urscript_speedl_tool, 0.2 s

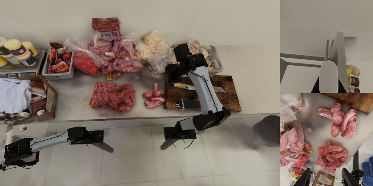R 155 627 453, -31 90 30, 16 36 -92, 51. L -943 1001 125, -85 2 53, -7 -99 -8, 20. Camera 915, -1 87 49, 100 1 0

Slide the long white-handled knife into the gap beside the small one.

speedl(in_tool([0.000, 0.000, 0.000, 0.00, 0.00, 0.00]), a=5) # right
rq_move(114) # right
speedl(in_tool([-0.008, -0.005, 0.010, 0.01, 0.00, 0.00]), a=5) # left
rq_move(255) # left
